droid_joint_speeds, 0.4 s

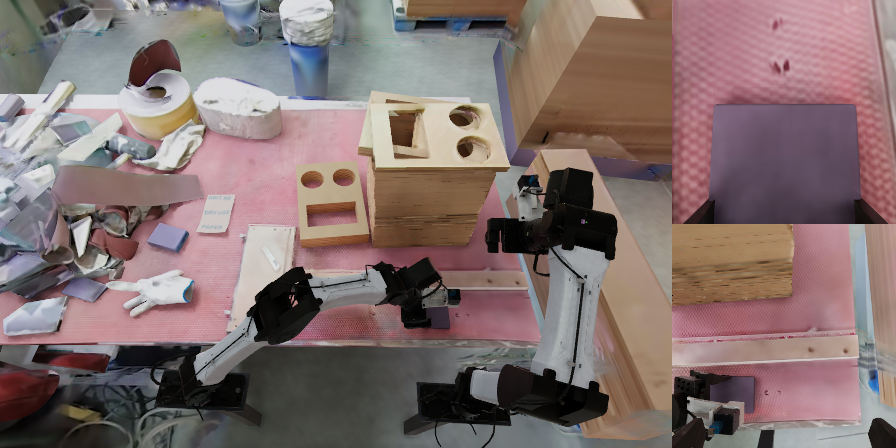R joints -13 78 98 -84 -5 -12, 276 -360 285, 46 -2 -89, 0 -100 2, 95. L joints -65 140 110 -30 14 23, 215 -237 -4, 0 -55 -84, -100 2 -1, 72. Camera -137 -6 954, 54 2 -84, 5 -100 1

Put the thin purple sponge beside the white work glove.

[0.00, 0.00, 0.00, 0.00, 0.00, 0.00, 0.00, 0.06, -0.45, -0.03, -0.45, 0.04, 0.06, 0.29]
